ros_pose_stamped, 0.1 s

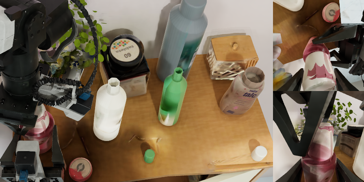R 256 231 71, 93 32 19, 32 -95 -1, 61. L 262 247 119, -11 4 -99, -98 -16 10, 62. Camera -9 13 759, 51 9 -85, 29 -95 8
right_pose: {position: {x: 0.2558, y: 0.2307, z: 0.0712}, orientation: {x: -0.628, y: -0.100, z: -0.761, w: 0.131}}
right_gripper: {position: 0.0614}
left_pose: {position: {x: 0.2618, y: 0.2473, z: 0.1191}, orientation: {x: 0.759, y: -0.649, z: -0.053, w: 0.023}}
left_gripper: {position: 0.0620}

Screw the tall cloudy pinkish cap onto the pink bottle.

right_gripper: {position: 0.0437}
left_pose: {position: {x: 0.2667, y: 0.2387, z: 0.1321}, orientation: {x: 0.889, y: -0.458, z: -0.017, w: -0.005}}
left_gripper: {position: 0.0624}
